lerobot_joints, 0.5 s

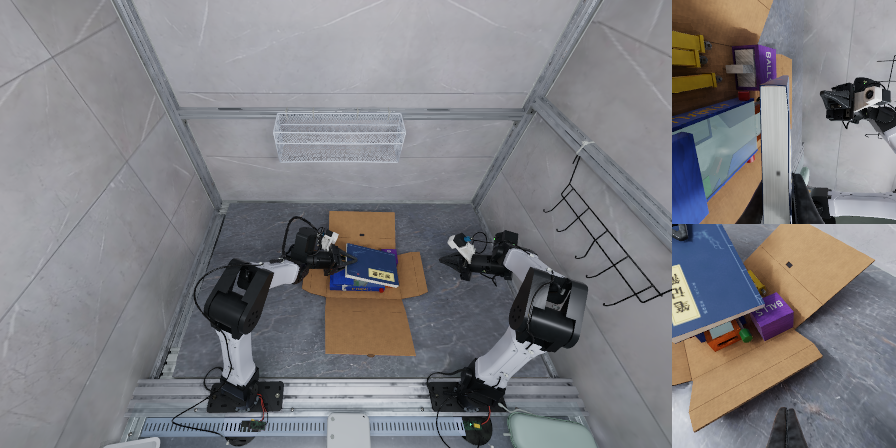R joints -22 103 66 -41 -59 -74, 373 -300 114, 42 75 -51, 86 -51 -3, 0. L joints -24 109 58 19 53 -59, 368 3 115, 16 -94 -31, -2 -32 95, 14. Camera -114 64 889, 64 -1 -77, 0 -100 1
{"right_j1.pos": -21.7, "right_j2.pos": 102.5, "right_j3.pos": 66.1, "right_j4.pos": -41.5, "right_j5.pos": -58.6, "right_j6.pos": -74.4, "right_grip.pos": 0, "left_j1.pos": -24.2, "left_j2.pos": 109.3, "left_j3.pos": 57.8, "left_j4.pos": 19.5, "left_j5.pos": 53.0, "left_j6.pos": -58.9, "left_grip.pos": 15}

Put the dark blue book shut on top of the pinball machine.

{"right_j1.pos": -21.7, "right_j2.pos": 102.5, "right_j3.pos": 66.1, "right_j4.pos": -41.5, "right_j5.pos": -58.6, "right_j6.pos": -74.4, "right_grip.pos": 0, "left_j1.pos": -24.2, "left_j2.pos": 109.5, "left_j3.pos": 55.8, "left_j4.pos": 21.1, "left_j5.pos": 51.7, "left_j6.pos": -60.3, "left_grip.pos": 70}
